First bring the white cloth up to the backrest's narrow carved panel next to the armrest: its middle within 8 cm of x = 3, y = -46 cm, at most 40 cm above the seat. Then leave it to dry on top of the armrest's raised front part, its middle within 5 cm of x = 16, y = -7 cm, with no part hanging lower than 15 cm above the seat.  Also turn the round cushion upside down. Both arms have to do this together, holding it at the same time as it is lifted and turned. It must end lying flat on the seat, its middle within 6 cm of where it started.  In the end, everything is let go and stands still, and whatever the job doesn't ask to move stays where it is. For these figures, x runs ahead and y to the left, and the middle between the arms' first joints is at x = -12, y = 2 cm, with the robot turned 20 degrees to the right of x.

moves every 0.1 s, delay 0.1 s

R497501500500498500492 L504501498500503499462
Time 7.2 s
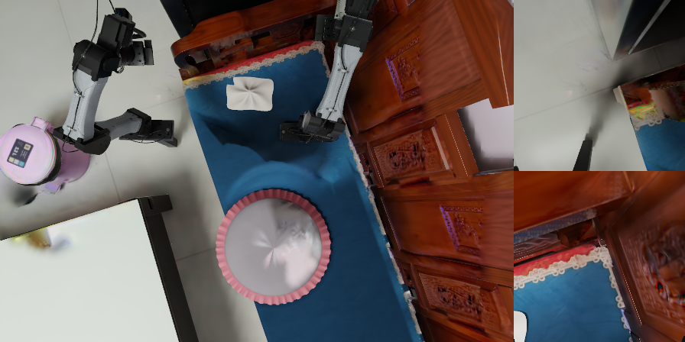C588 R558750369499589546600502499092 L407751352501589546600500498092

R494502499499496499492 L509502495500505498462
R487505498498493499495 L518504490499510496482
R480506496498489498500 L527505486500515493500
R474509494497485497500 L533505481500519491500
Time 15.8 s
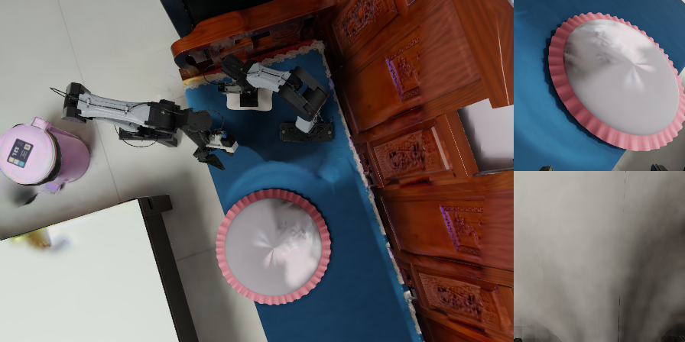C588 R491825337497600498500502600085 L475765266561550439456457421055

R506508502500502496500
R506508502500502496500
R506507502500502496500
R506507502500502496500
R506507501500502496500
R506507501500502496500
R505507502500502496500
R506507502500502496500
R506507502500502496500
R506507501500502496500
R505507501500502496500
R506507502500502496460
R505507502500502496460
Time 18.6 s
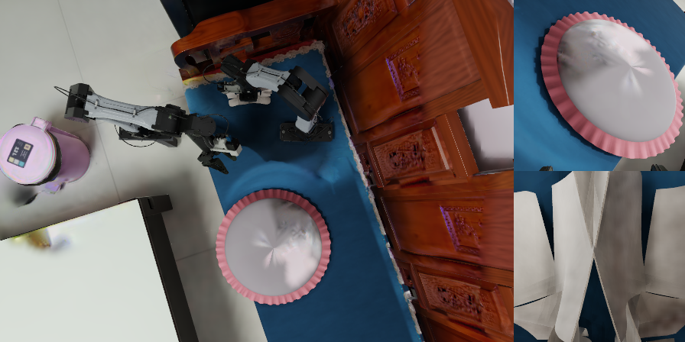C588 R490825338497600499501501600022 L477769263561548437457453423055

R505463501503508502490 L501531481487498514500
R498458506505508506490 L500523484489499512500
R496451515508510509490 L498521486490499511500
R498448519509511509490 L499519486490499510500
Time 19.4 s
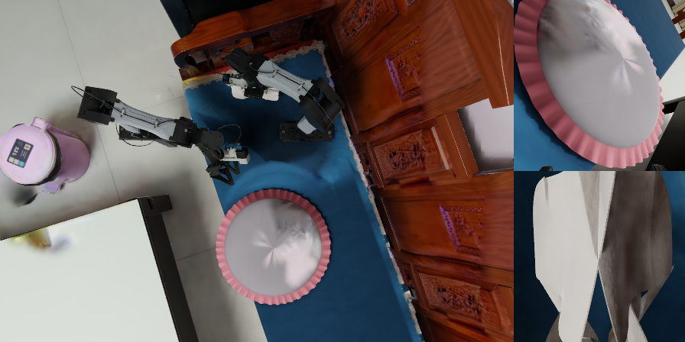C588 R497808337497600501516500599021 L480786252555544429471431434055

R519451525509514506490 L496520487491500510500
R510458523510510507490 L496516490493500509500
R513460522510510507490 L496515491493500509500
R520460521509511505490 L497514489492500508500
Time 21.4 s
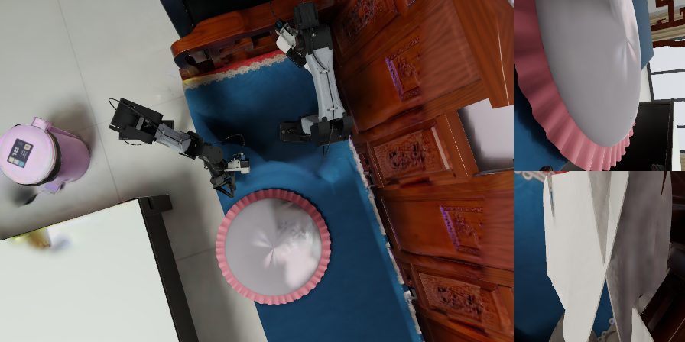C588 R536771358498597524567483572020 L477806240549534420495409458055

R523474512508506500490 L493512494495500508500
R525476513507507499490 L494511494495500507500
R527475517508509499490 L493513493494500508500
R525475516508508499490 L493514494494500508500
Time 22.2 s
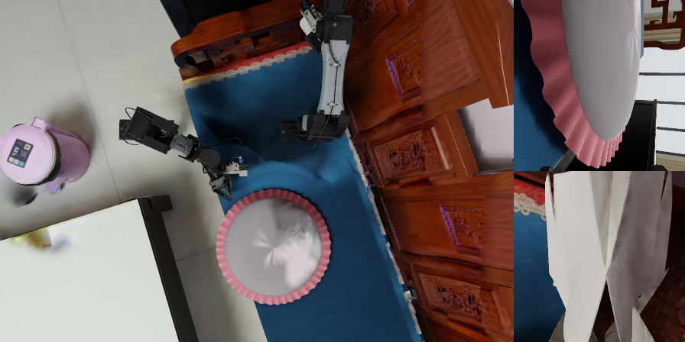C588 R551764367504595531579478557020 L474812236547530417505405469055

R511481510507502500490 L496507497497500506500
R510482508506502500490 L496506498497500505500
R509482508507502500490 L496506498497501504500
R509482507507502500490 L496507498498501504500
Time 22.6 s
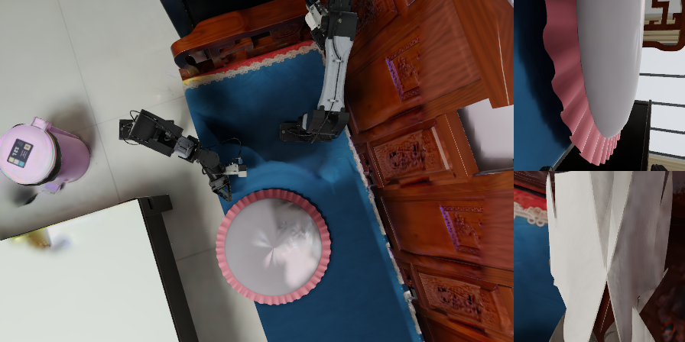C588 R554763369505594533580477555020 L473814235546529416509404472055

R509482507507502500490 L496507497498501504500
R509481508507502500490 L495505497498501504500
R508482507506502500490 L496505497498501503500
R508483507506502500490 L496505498498501503500
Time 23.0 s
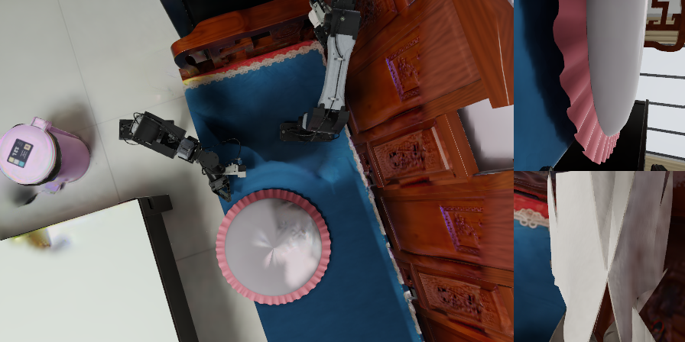C588 R556762371506594533582476553020 L472815235546528416512404474055

R508483506507502500490 L496506498498501503500
R507483505507501500490 L496505498499501503500
R505483504506501500490 L497504498500501503500
R503483503506500500490 L498502499
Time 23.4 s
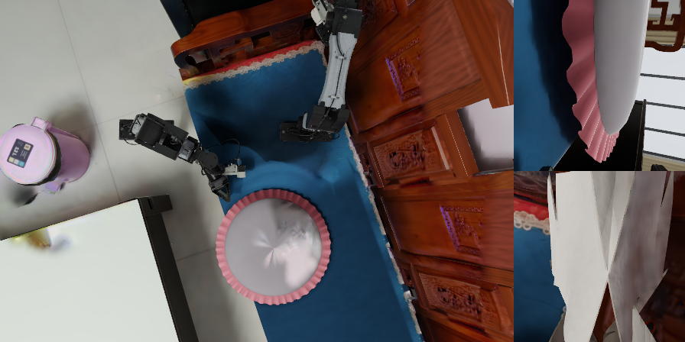C588 R558762372506594534582476551019 L471816234545528415513404476055

R503483503506500500490 L499502499
R503484502506500500490
R503484502506501500490
R502487501504501500490
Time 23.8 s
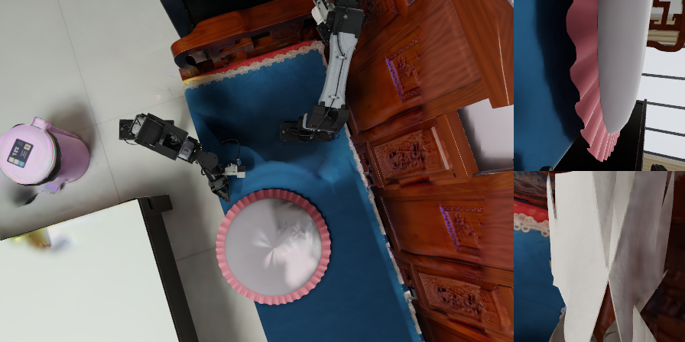C588 R558760372506593535582475551019 L471817234545529415514404475055

R501491500503500500490
R500494499
R500498498
R500498498
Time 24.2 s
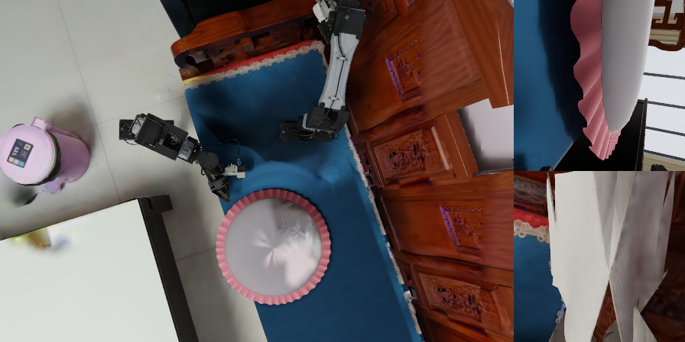C588 R559758373506592538582474550019 L471817234544529415515404475055

R500498498
R500498498
R500498499
R500498499
hold
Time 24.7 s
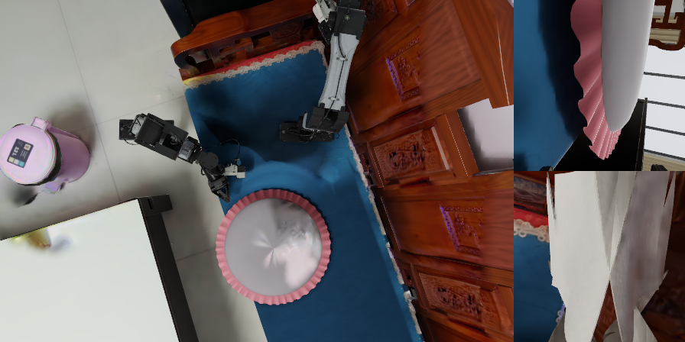C588 R559758373506592538582474550019 L471817234544529415515404475055

hold
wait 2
R494498501500498499490
R488495502501495499490
R475491505501490498490
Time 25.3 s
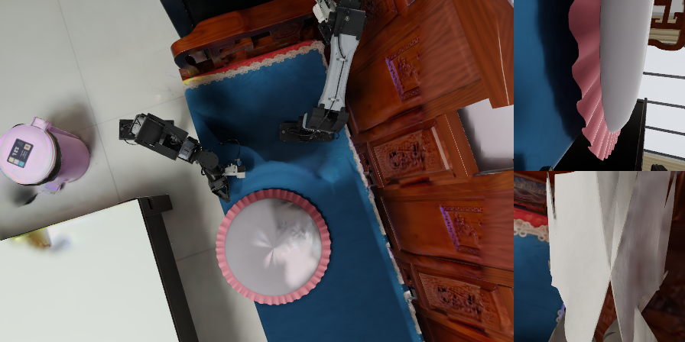C588 R559758373506592538582473550019 L471817234544529415515404475055

R464488506501485497490
R471491506501488497490
R471495507500488497490
R467497508499486496490
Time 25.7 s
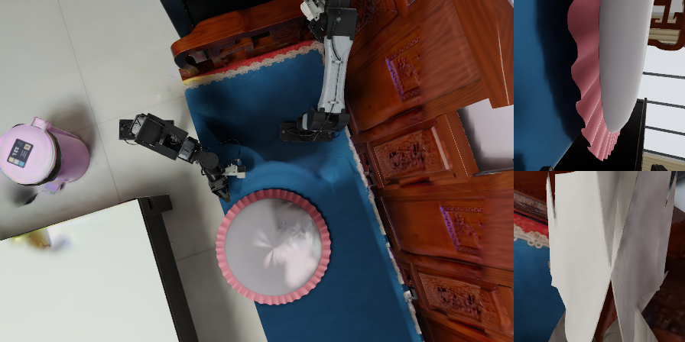C588 R549752373502590543575471559019 L471817234544529415515404475055

R464497509499485496490
R463499509499485495490
R461500508499484495490
R463500508499485495490
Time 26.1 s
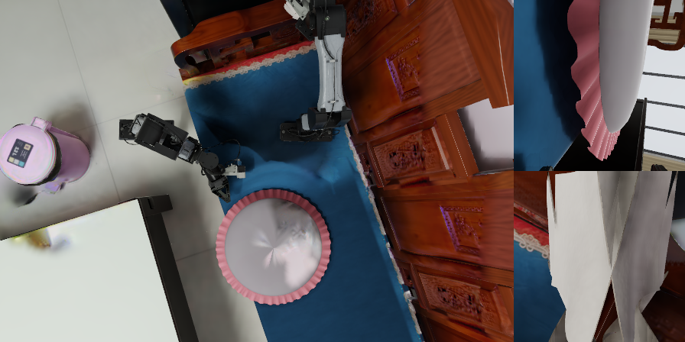C588 R537748375496589545563468570019 L471817234544529415515404475055

R463500507499485494490
R460501507499484494490
R462502507499485494490
R461503506499485494490
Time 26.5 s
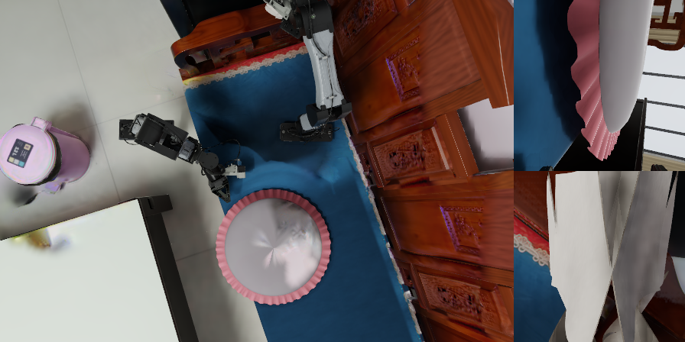C588 R526746375491589545550465579019 L471817234544529415515404475055

R459504505500484493490
R459505504500485494490
R458506503500485494490
R457506503501484493490
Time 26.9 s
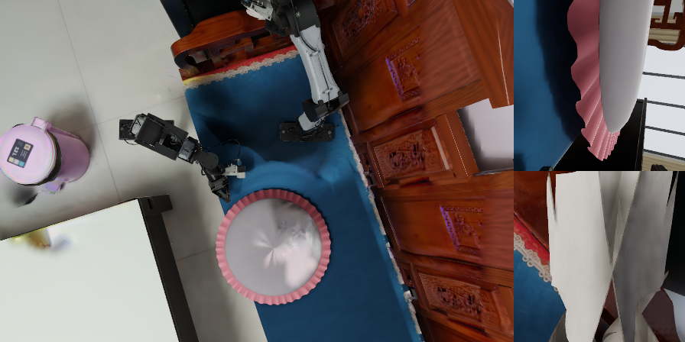C588 R511744376485588545533462586019 L471817234544529415515404475055

R459507502501485493490
R458508502501484493490 L500501499
R456508501502484493490 L501502498
R462509501501486493490 L501503498
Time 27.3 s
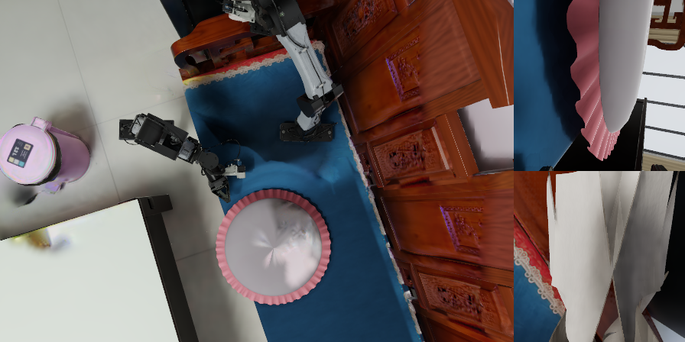C588 R498743375480587544516458589019 L471817234544529415515404475055

R462511500501486493490 L503505497
R461512501502485493490 L505506495
R459515499501484494490 L507505492
R460517500501485494490 L509504491
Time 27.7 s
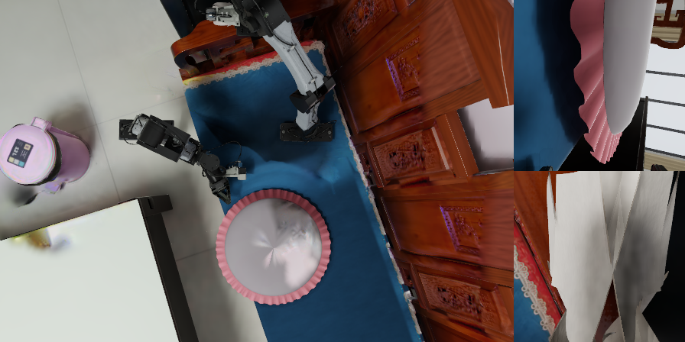C588 R488743374477587543503456590019 L471818232543529415515404475055

R464519502500487495490 L510503491
R466521502498487495490 L510503492
R470522502497489496490 L510503493
R472524501496489497490 L509504494
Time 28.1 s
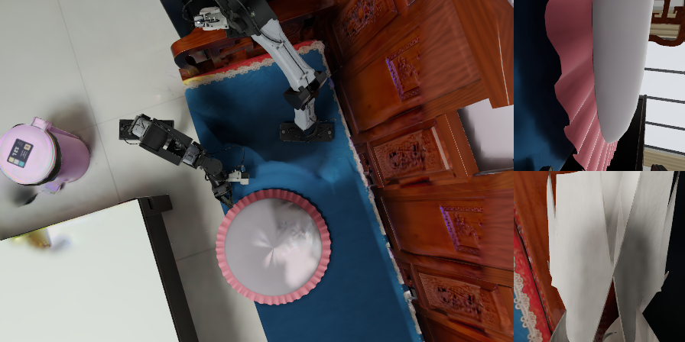C588 R478746374474588541488455589019 L474818228542528414514404476055

R474524500495490498490 L509504494
R476523499495491498490 L508504495
R480521499495493497490 L506504498
R482520499496494498490 L506504498
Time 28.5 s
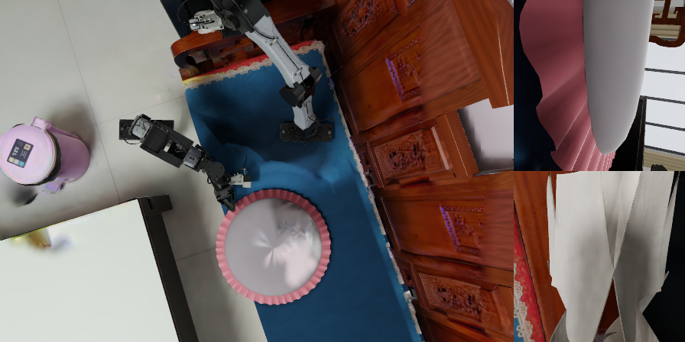C588 R473750375472589536481458589019 L476818225542528414513404476055

R483519499496495498490 L506504498
R485518498496495498490 L506504498
R484521499495495497490 L506504499
R484522499495495497490 L506504499
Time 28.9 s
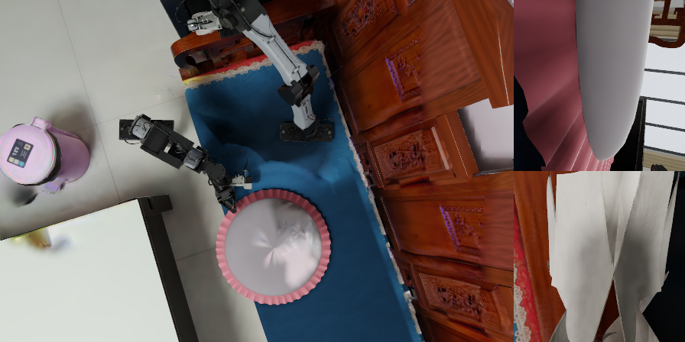C588 R471752375471589534478459589019 L477818224542528414514404476055

R485521499495496498490 L505505499
R487519498496496498490 L505504499
R487519498496496498490 L505504499
R488519499496497497490 L504504500
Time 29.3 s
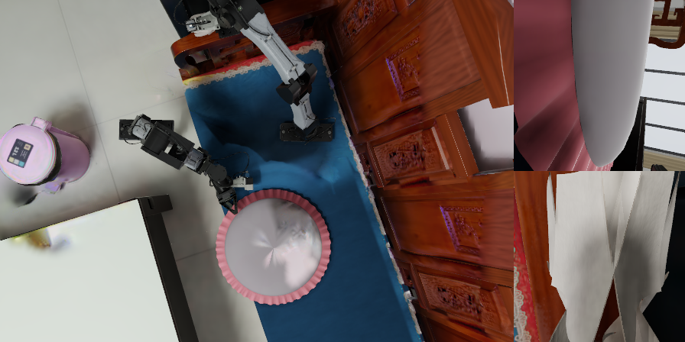C588 R470753375470590532476461589019 L478818223542528414514404476055

R489520499496497497490 L503504501
R490519499496498497490 L503505502
R491517498497498497490 L503505502
R491517499497498497490 L503504502
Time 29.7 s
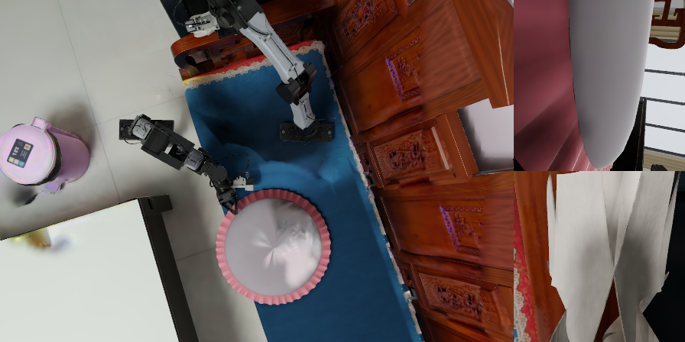C588 R469754375470590531475461589019 L478818222542528414514404476055

R491517499497498497490 L502503502
R492516499497498497490 L502503502
R495512498497499498490 L501503501
R498507498 L500503501
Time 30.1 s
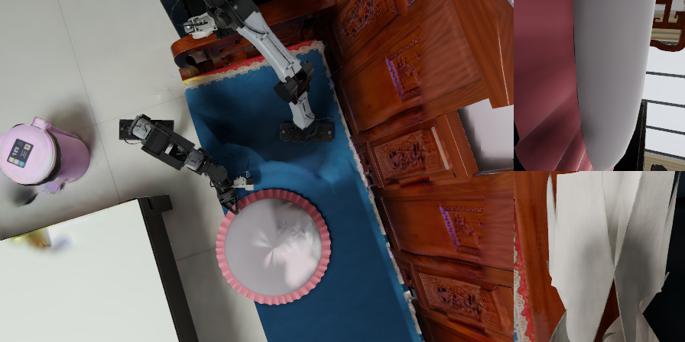C588 R467757375471591529473463589019 L478818223543528414514404475055

R499503499 L500503501
R500502499 L500503501
L500502501
L500502501
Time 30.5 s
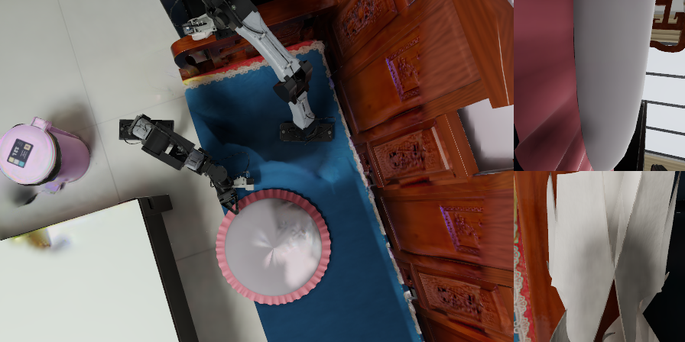C588 R467758375471592527473465589019 L479819223544528414514404476055

L500502501
L500502501
L500502501
L500502501
R500500500500500500540 L500502501500499501460
R500500500500500500540 L500502501500500500460
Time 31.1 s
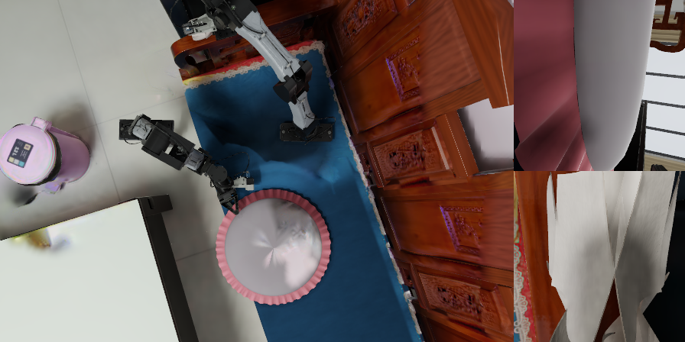C588 R467758375471592527473465590024 L479819223544529415515404475045

R500500500500500500540 L499497500499500499466
R500499500500500500518 L499497500499500499484
R500499500500500500511 L499498500500500500491
L499498500500500500495
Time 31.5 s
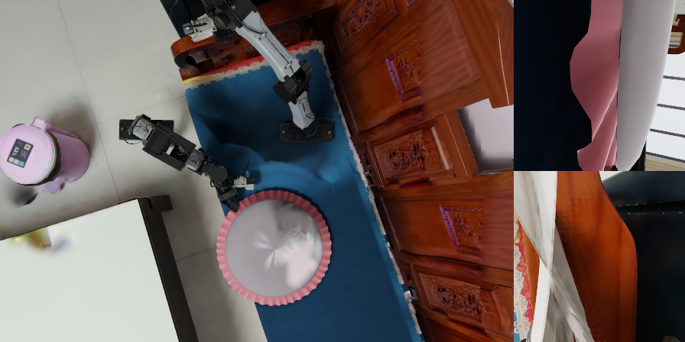C588 R467758375471592527473465590073 L479820223544529415515404475006

L499498500500500500495
L499498500500500500495
hold
hold
hold
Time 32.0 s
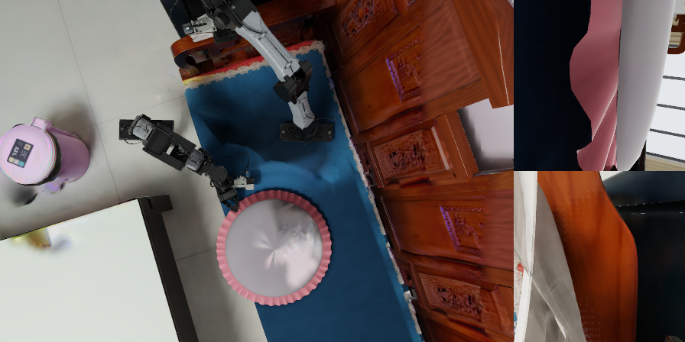C588 R467758375471592527473465590074 L479820223544529415515404475006

R501493501502499503500
R502487501503497506500
R504477499505494511500
R509468494506491514500
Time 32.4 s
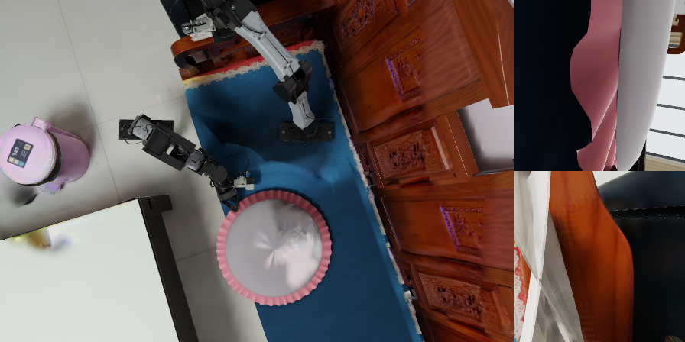C588 R465758375468591527472464589074 L479819223544529415515404475006

R514456489508489518500 L500499496
R517452486509487520500 L502498491
R514458478509484519500 L505497483
R510466473508481518500 L509495474
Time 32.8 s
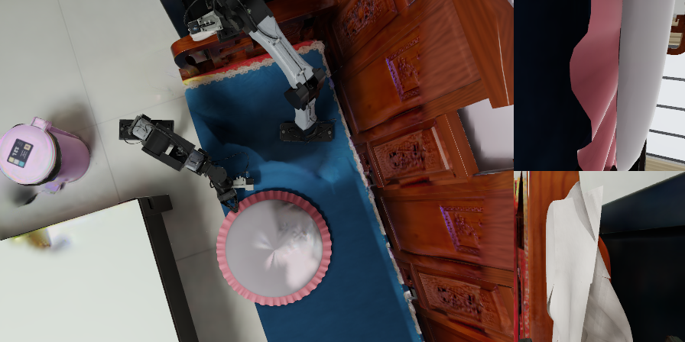C588 R467748373450582529470452583074 L479819222545529415514404475006

R506477465507479516500 L511495469
R504483461506478515500 L511496468
R502489455504477514500 L511498470
R501493452503477514500 L511500471
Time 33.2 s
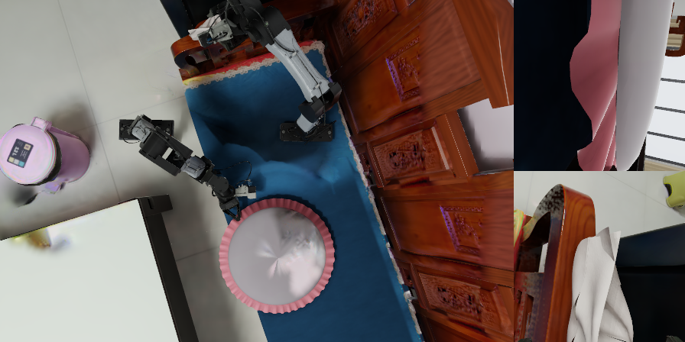C588 R467742365434571523464443574074 L481817215545530416515404475006

R501495464502483510500 L508502480
R500498463502483509500 L507503482
R498501460502482509500 L506504482
R500502461501484508500 L506504483
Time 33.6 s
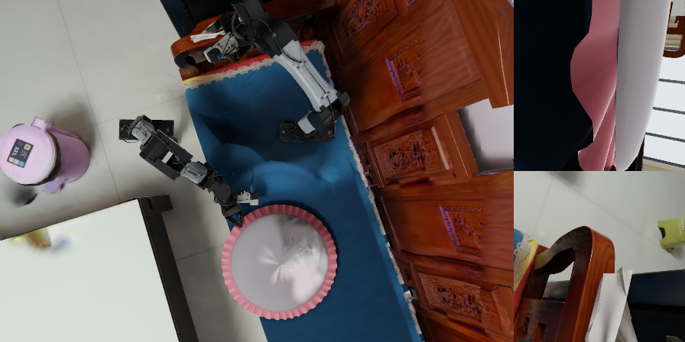C588 R467743353423563510457437565074 L483816208546529416515404475005

R500502458501483509500 L505504483
R500504456501482509500 L505504484
R500506458501483508500 L504505484
R501507457501482508500 L504505485499501500496
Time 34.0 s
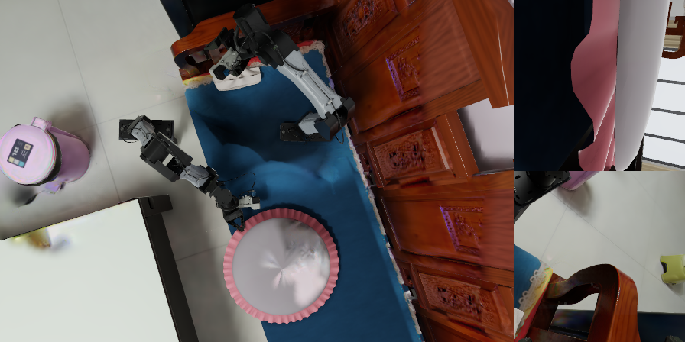C588 R465746342418557496451434558074 L485815204546529416514404475005

R502508455500482509500 L504505486
R503508457500483508500 L503505486
R504508456500483508500 L504505487
R504510455500482508500 L504505487
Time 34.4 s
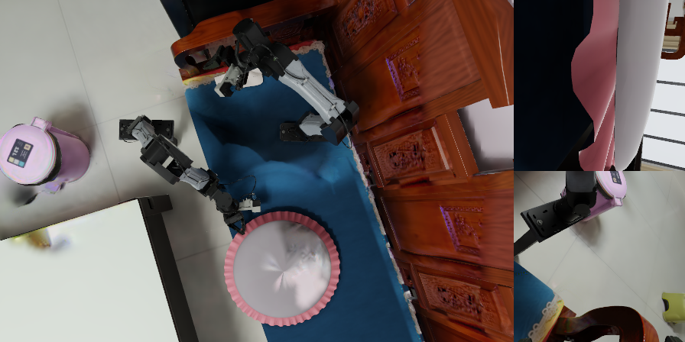C588 R465749331416552482447432550074 L485815202547529416514404475005

R505510459500484508500 L503506487
R506511458500483508500 L503506488
R508513457500482508500 L503506488
R508512460500484507500 L503506489
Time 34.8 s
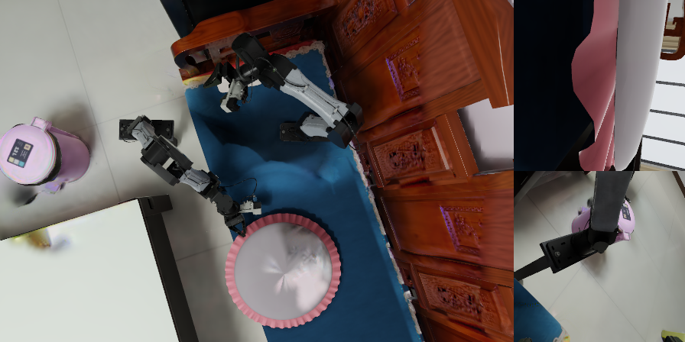C588 R464754317418546466443428540074 L486815200547528416514404476004

R510512460499483508500 L502507490
R511513458499483509500 L501507492
R512513460499484508500 L501507493
R513514460499483507500 L501507493
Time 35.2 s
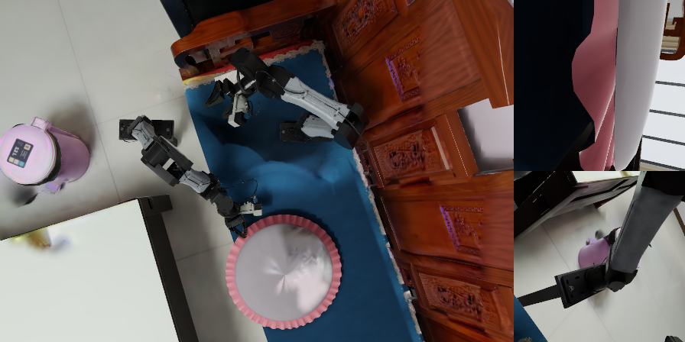C588 R466760305422540451442424530074 L487815199547528416514404476004

R514515460499483507500 L501508493
R514515463500484507500 L499507495
R517515463499484507500 L498507498
R518515462499483508500 L497506499
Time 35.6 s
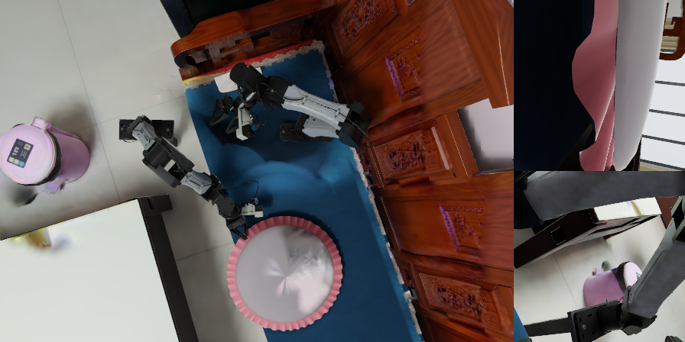C588 R468765293430535438442421521074 L488815198547527416514404476004

R518515465499484507500 L497505499
R519516465499483506500 L497505500
R521517464499483507500 L497505500
R521516467499484507500 L497505500
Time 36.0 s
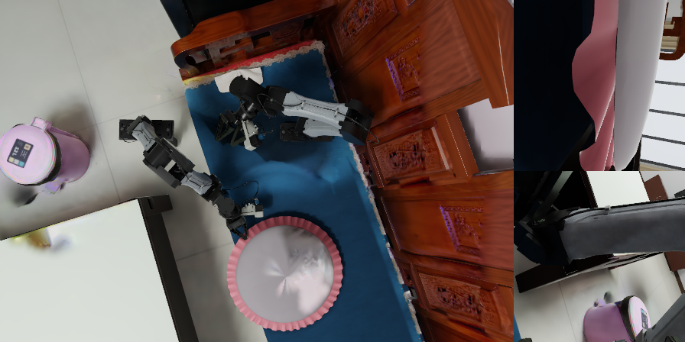C588 R472771281440530426444418512074 L488815197547527416514404476004

R523517467499484506500 L497504500
R524517466499483507500 L497504500
R524516469499485507500 L497503500
R526516470499484506500 L498502500
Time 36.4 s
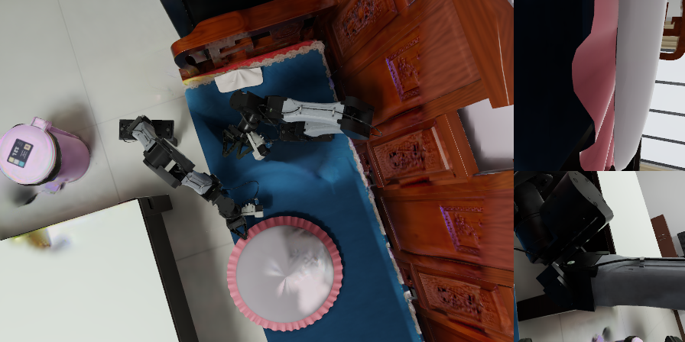C588 R478776270453526416448414502074 L488815197547527416513404476004

R528517470499484506500 L498502500
R526516472499485506500 L498502500
R528518473499484505500 L498502500
R530520473499484505500 L498502500
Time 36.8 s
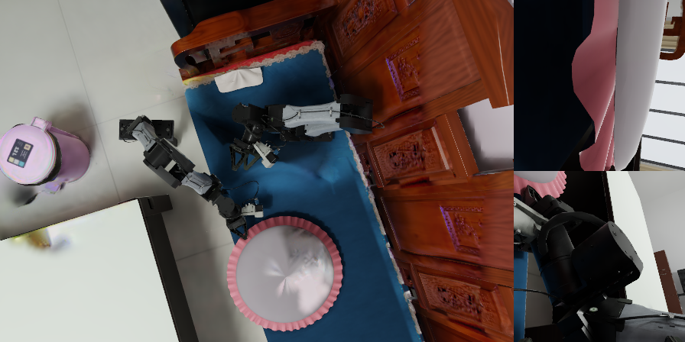C588 R485781260466523409455411494074 L488815197547527416513404476004

R528520475499485504500 L498502500
R530520476500485504500 L498502500
R532520475500484504500 L498501500
R530519478500485504500 L498501500
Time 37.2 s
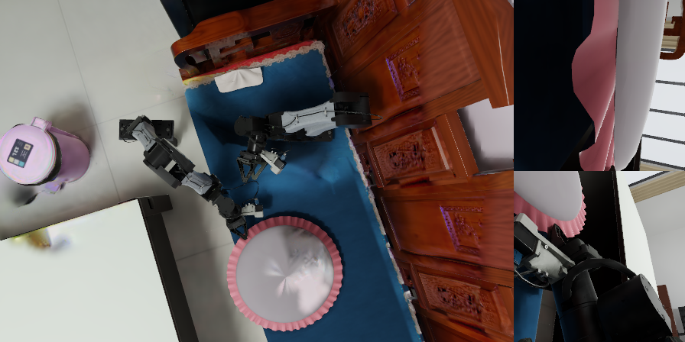C588 R492785252480521404460409488074 L488816197547527416513404476004

R532520479500485504500 L498501500
R534521479500484505500 L498501500
R533519481500486504500 L498501500
R534520483500486504500
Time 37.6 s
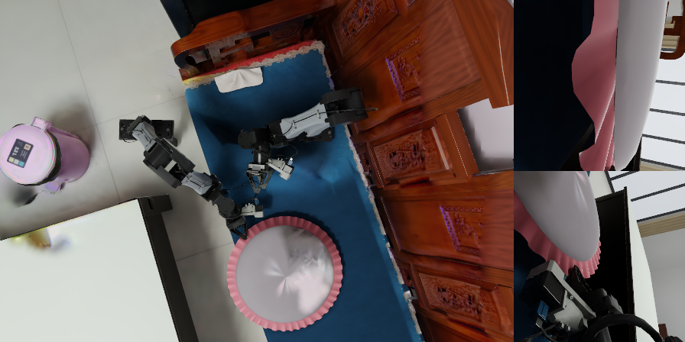C588 R501791244497520402469407482074 L488816197547527416513404476004

R535520483500485504500
R533521484501486504500
R534521485501487505500
R536521485501487506500
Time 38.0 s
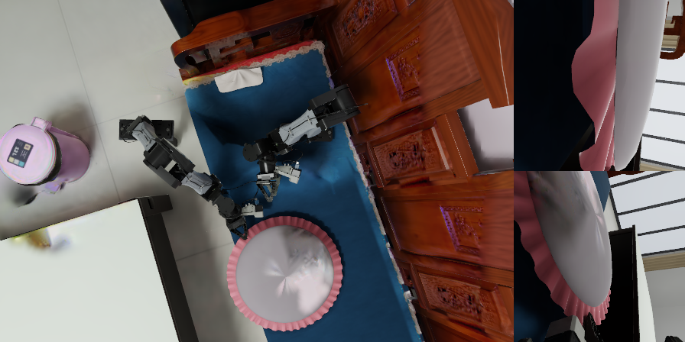C588 R513796236516520403479405477074 L488816197546527416513404476004

R534522487502488505500
R533523488503489505500
R534523488502489507500
R530521491502491506500
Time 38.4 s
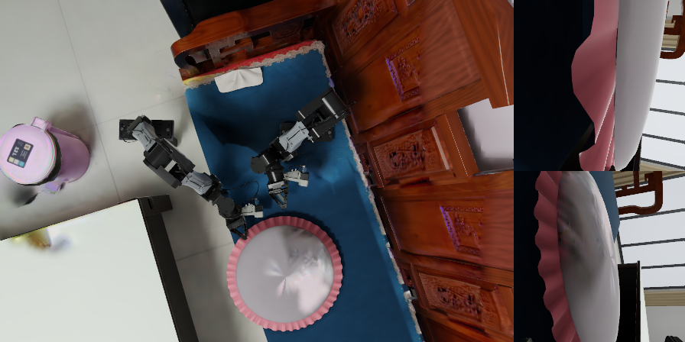C588 R524801230531521407490404475074 L488816197546527416514404476004

R530522492503491506500
R531522491502490508500
R531522490501490509500
R529521490501492509500
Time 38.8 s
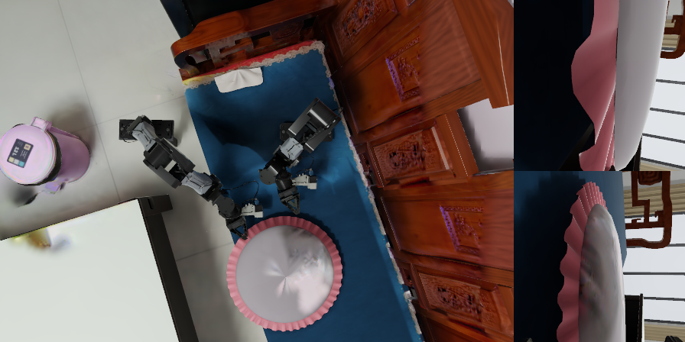C588 R536807225544524413501403474074 L487816197546527416514404476004

R524518490501494508500
R520515490500496507500
R512510486499498507500
R507507483498499506500
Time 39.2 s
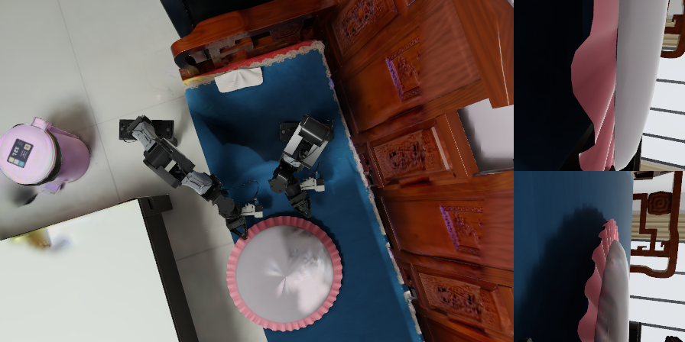C588 R545812222551527418510404475074 L487816197546527415514404476004

R499502480497501505500
R494500480497502503500
R493499487498503502500
R493498488499503501500
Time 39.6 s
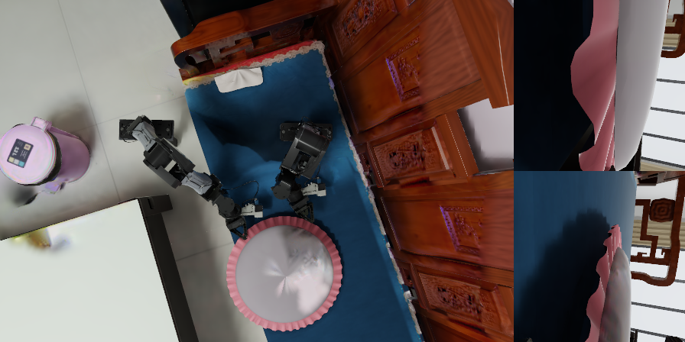C588 R547814217553527419515404477074 L487816197546527415514404476004

R493498489499503500500
R493498489499503500500
R494499491500504500500
R493498491500504500500
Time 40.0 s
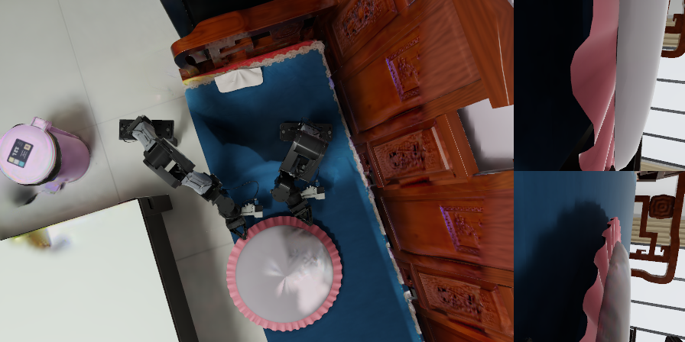C588 R546814214552527419515404478074 L487816197546527415514404476004

R493498491500503500500
R493499491500503499500
R493500492500503499500
R494501494501503499500
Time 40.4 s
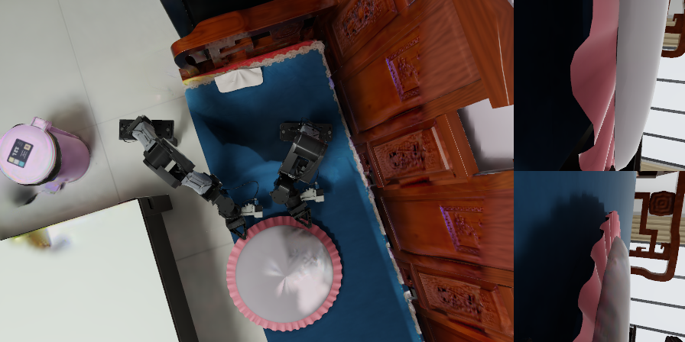C588 R545814212551527418515404478074 L487816197546527415514404476004

R495498495
R495497496
R496498497
R496498497
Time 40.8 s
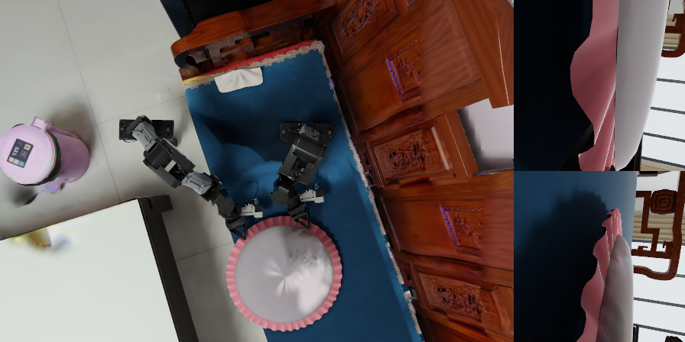C588 R544815211551527418514404477074 L487816197546528415514404476004

R496498497
R496498498
R497498498
R498497499
